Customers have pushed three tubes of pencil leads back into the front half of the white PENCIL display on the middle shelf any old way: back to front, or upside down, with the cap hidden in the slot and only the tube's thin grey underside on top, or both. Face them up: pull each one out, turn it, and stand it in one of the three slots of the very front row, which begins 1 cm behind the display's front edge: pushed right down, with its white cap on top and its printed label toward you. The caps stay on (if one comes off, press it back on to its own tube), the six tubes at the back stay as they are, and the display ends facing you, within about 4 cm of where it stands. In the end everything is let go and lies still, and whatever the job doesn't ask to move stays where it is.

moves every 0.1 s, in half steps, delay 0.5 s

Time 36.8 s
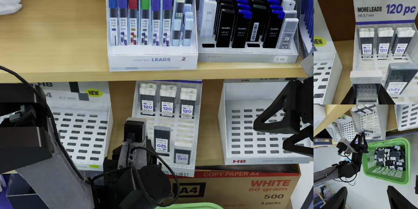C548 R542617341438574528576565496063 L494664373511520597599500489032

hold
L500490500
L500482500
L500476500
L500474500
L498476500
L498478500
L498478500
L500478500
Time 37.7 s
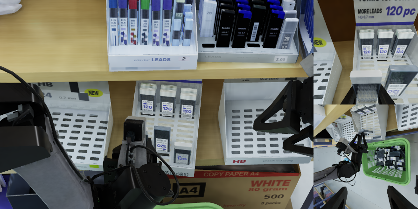C548 R542617341438574528576565496063 L494662373512520597599498489032

L500478500
L502476500
L502476502
L504474503
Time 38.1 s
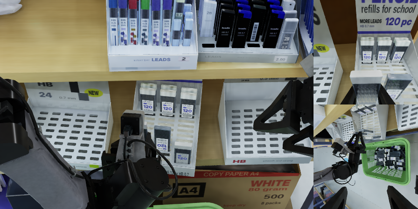C548 R542617341438574528576565496063 L494658373512519597599496489032

L504482503
L504488501
L504494501
L506494501
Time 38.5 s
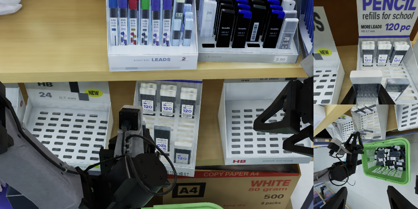C548 R542617341438574528576565496063 L493655373512519597599497489032

L506492501
L506492501
L504492501
L502496500
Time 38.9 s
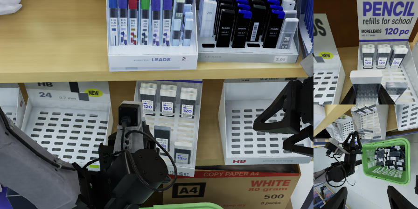C548 R542617341438574528576565496063 L493653373512519597599497489032

hold
hold
hold
hold
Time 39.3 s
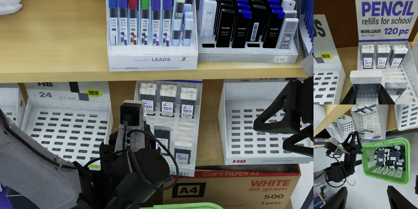C548 R542617341438574528576565496063 L493652373511520597599498489032

hold
L500498486
L499496471
R488504498510488504500 L497492457500502498500
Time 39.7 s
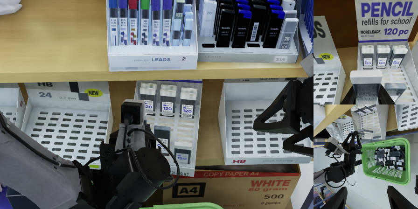C548 R542617341438574528576565496063 L493652373511520597599499489032

R478506498519476509500 L495488448500504498500
R458514499538454517500 L502480443492522499500
R437520501553436523500 L506474440483540503500
R420516505566424532500 L513476435477564506500
R412506505575418537500 L520494430473582514500
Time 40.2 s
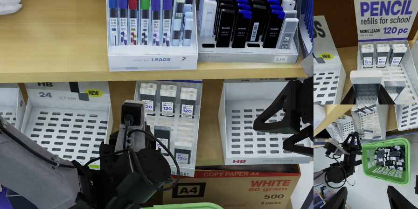C548 R542617341438574528576565496063 L494652372512521597599500487032

R406498506580414542500 L527514424474594520500
R406494506584412543500 L534524419478602521500
R408492503588412545500 L533528416483602515500
R411492501589412548500 L534530410486604510500
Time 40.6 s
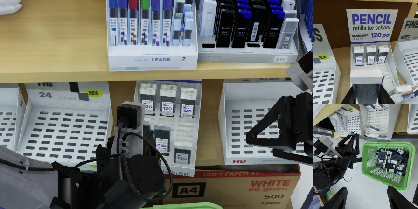C548 R538622339431568525572567517063 L496644364526523594596493475032

R415498498589414550500 L533526402489606504500
R420498494590414554500 L532516398492606499500
R435492491582426553500 L527510403492594497500
R449486487573438549500 L521506410492582497500
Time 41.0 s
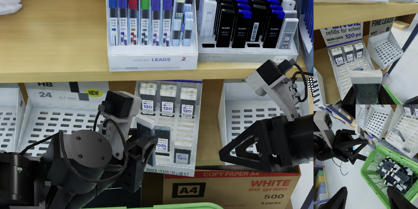C548 R527627340415551514548564560063 L498637356561531573578489439032

R470478485554458540500 L516508430494558497500
R485474483540472529500 L511506449496538497500
R494484485523480520500 L510504465498524498500
R498494486514486513500 L506506479498514498500
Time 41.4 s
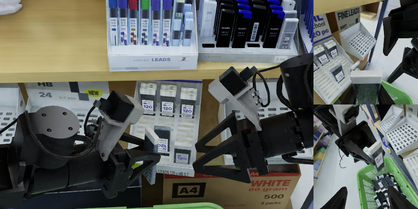C548 R515632342407535493511545589063 L501638348585534540546486413032

R498500486509488510500 L504506487498510498500
R500504488505490507500 L504506489498508498500
R500504490503492505500 L503506492
R501504492502494502500 L503506496
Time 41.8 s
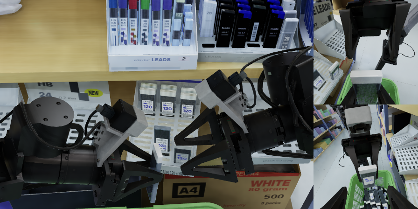C548 R510630342405525483490524596063 L502638340593534516523483404032

R501502496 L502504500
R500504498
L502494502
L502494502
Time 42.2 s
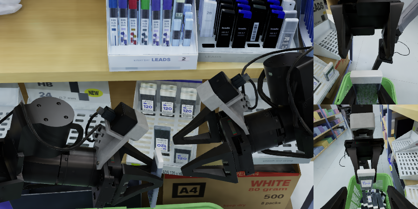C548 R510629341404522481485519597063 L503638338593534512519482403032

hold
hold
hold
hold
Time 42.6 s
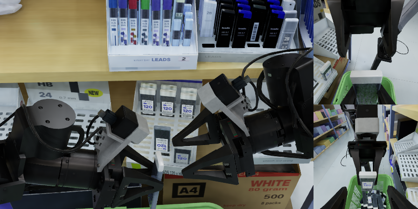C548 R510630340405521479482518597063 L503639337594534510517482403032

R484502497498502502500
R470504495499502506500
R462504498
R462498508499508504500
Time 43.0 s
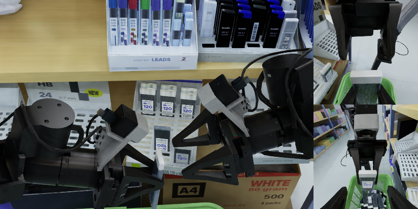C548 R510630340405521479482518597063 L503638337594533511517482403032

R465490514501510504500
R467492515502512502500
R477494516502512502500
R487494518500512500500
R493494519500512500495
